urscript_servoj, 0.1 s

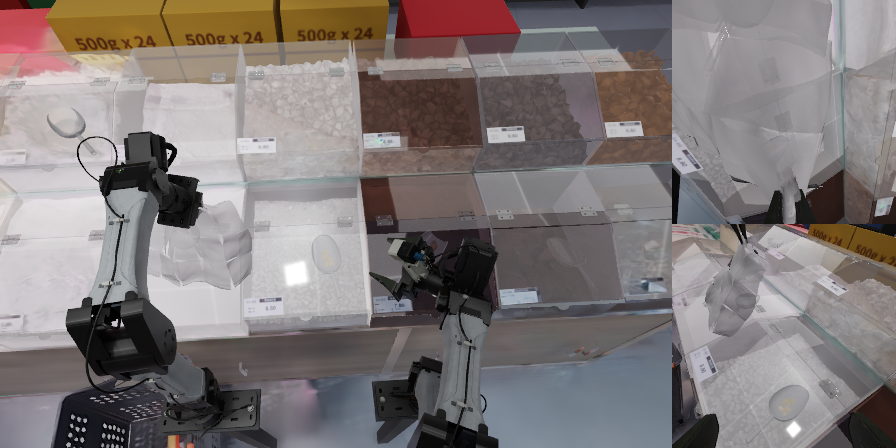R joints -22 48 30 -24 -71 -54, 237 -155 350, 59 78 -21, 81 -54 24, 80. L joints 6 92 94 -67 10 -72, 376 239 369, 43 -14 -89, 87 -22 45, 8. Camera -141 -38 1064, 55 -3 -84, -6 -100 -1
servoj([-0.3918, 0.8324, 0.5322, -0.4189, -1.2407, -0.9402]) # right
rq_move(34) # right
servoj([0.1076, 1.6081, 1.6432, -1.1670, 0.1827, -1.2527]) # left
rq_move(233) # left

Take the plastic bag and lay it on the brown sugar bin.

servoj([-0.3093, 0.7081, 0.6335, -0.4172, -1.1762, -0.4639]) # right
rq_move(33) # right
servoj([0.0339, 1.4441, 1.5974, -1.1676, 0.2896, -1.1877]) # left
rq_move(255) # left
